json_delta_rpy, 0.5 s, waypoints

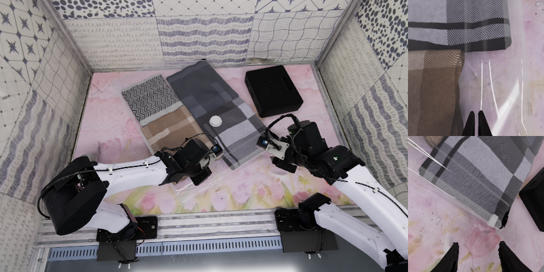R 204 -208 141, 51 23 -83, 82 -41 39, 44. L 190 27 46, 27 -46 -85, -87 -50 -1, 3. Camera -106 44 842, 48 -2 -88, -5 -100 -1

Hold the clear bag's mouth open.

{"right": {"position": {"x": -2.9, "y": 6.0, "z": -0.2}, "rotation": {"roll": -0.8, "pitch": -1.0, "yaw": 3.2}, "grip": 0.47}, "left": {"position": {"x": -42.9, "y": 146.9, "z": 90.6}, "rotation": {"roll": -2.5, "pitch": -0.7, "yaw": -6.4}, "grip": 0.00}}
